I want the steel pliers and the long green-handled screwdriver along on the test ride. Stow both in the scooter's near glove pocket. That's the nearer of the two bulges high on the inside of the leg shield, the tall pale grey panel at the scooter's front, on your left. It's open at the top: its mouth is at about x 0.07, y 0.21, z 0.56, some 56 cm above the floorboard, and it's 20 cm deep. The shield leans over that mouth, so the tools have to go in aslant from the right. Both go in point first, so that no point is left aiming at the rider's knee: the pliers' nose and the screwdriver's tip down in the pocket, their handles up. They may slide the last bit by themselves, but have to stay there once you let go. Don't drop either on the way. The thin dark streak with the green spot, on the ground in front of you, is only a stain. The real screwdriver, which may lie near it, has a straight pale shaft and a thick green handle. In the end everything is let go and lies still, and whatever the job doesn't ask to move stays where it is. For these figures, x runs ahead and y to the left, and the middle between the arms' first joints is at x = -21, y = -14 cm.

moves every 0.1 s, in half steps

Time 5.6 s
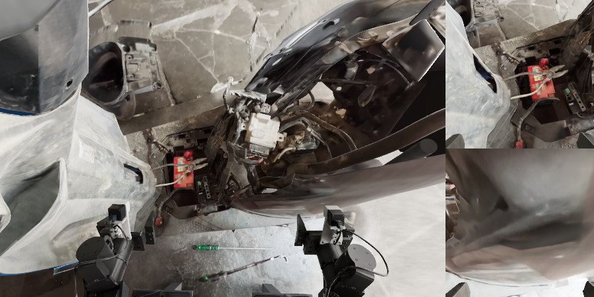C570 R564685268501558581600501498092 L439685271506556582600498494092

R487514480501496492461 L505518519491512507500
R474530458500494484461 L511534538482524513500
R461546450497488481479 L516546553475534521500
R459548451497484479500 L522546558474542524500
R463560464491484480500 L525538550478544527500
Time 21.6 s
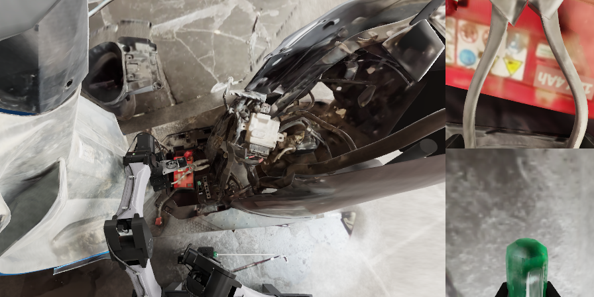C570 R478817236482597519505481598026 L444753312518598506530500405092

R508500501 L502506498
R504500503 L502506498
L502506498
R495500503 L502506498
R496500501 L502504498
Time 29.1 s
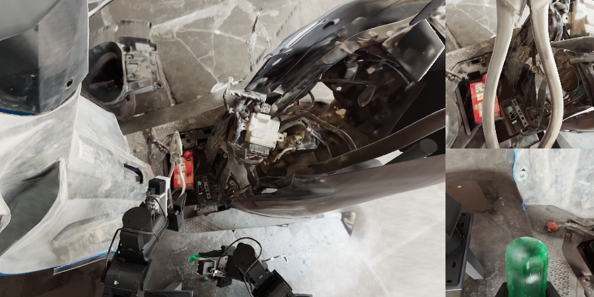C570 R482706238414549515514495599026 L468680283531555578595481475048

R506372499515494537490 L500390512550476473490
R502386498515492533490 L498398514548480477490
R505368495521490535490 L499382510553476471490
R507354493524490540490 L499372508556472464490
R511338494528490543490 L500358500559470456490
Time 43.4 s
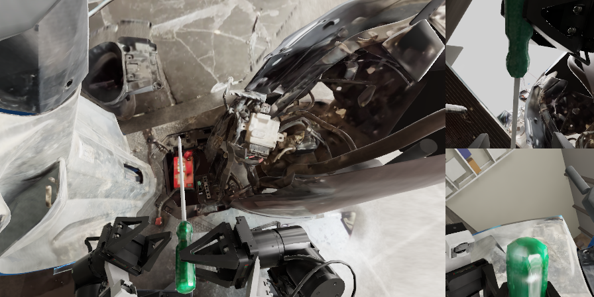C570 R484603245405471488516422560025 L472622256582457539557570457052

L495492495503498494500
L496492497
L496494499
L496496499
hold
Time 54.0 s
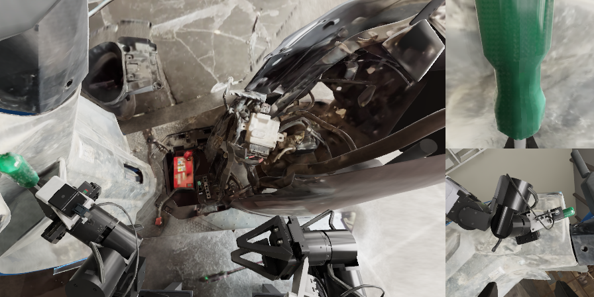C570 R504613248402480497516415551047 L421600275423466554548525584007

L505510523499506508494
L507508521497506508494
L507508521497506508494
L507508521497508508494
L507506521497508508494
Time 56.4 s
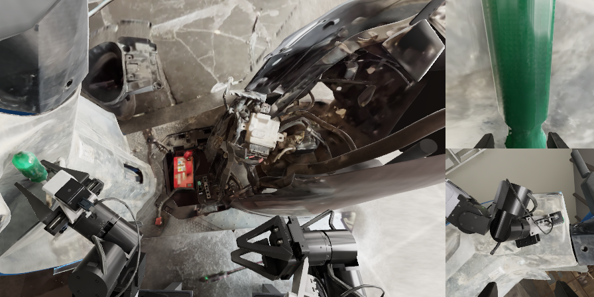C570 R504613248402480497516415551047 L422601277426464556549528583044

L500502500500500500512
L500502500500500500506
hold
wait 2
L511504492
L524504485502500502500
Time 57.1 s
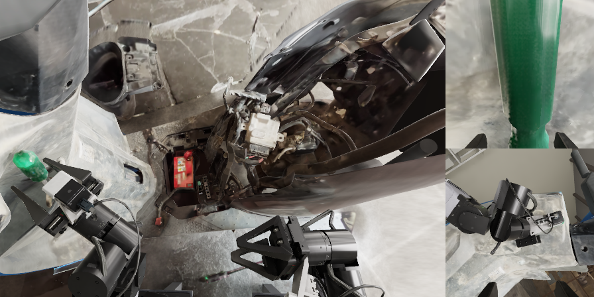C570 R504613248402480497516415551047 L422600277426463557550527582055

L549508473
L558512462501496504500
L546512462500494502500
L532516458498490500500
L525518457497490495500
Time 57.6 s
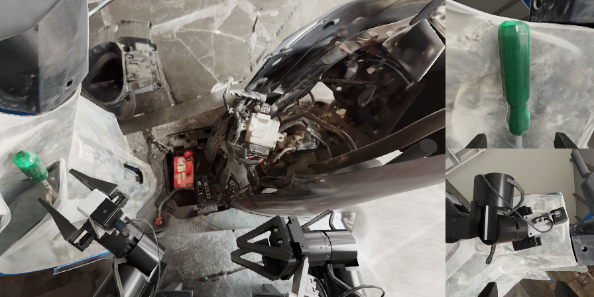C570 R504613248402480497516415551047 L434601272430459558552527581055

L519520466497492495500
L514524474495492495500
L511528479490494497500
L518530488488496498500
L519530495486496500500
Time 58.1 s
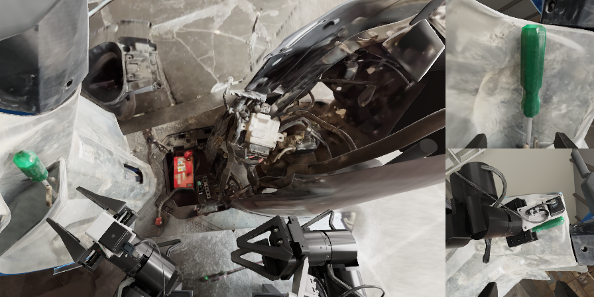C570 R504613248402480497516415551047 L437602265428459556552523582055

L514528498488496500500
L516530504486498500500
L521532511484500502500
L524532514484500502500
L524530516483500504500
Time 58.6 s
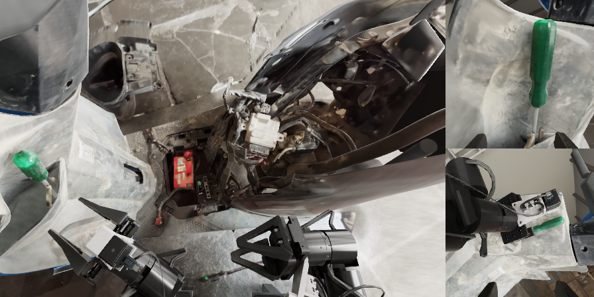C570 R504613248402480497516415551047 L438603261427461556552520583055

L519528519483500504500
L521526525483500506500
L520524527483500508500
L520522527485500508500
L520522529483500508500
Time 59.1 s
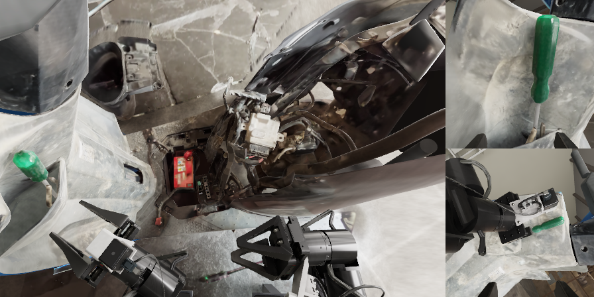C570 R504613248402480497516415551047 L438604260426462556552521583055

L520520527485500508500
L518516527485500506500
L517512523487500506500
L510508516491500505500
L505502507493500503500
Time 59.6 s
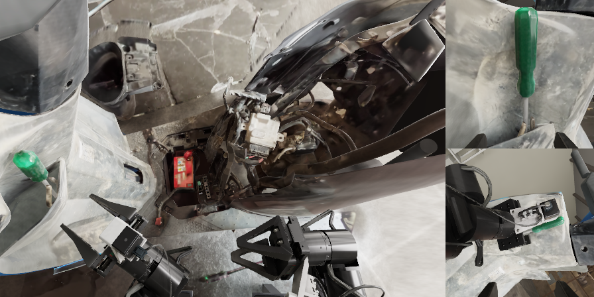C570 R504613248402480497516415551047 L441607264427463558552526581055

hold
hold
hold
L498496498
L498496498
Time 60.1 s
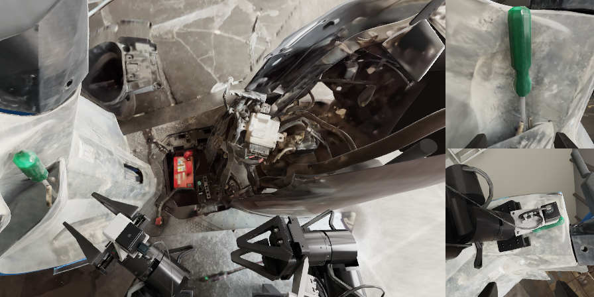C570 R504613248402480497516415551047 L441607264428464559551529581055

L499496496
L499496496
L497496495
L497496495
L497496495
L497496495
L496498497
L496498497
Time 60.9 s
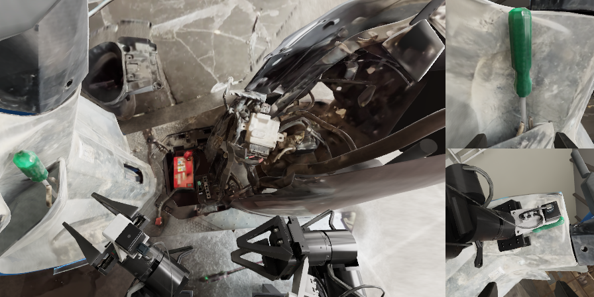C570 R504613248402480497516415551047 L441607264428464559551529581055

hold
hold
hold
hold
hold
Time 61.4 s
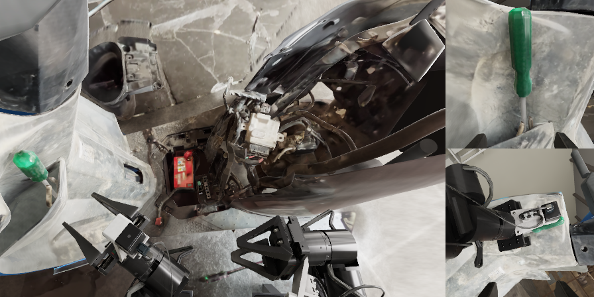C570 R504613248402480497516415551047 L441607264428464559551529581055

hold
hold
hold
hold
hold
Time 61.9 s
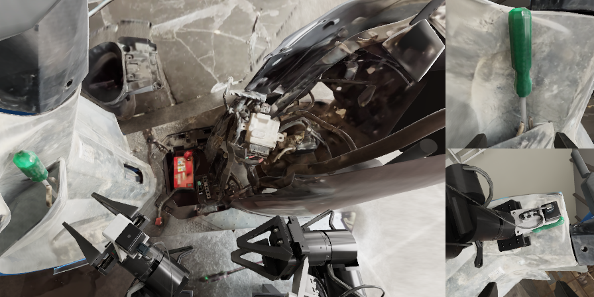C570 R504613248402480497516415551047 L441607264428464559551529581055

done
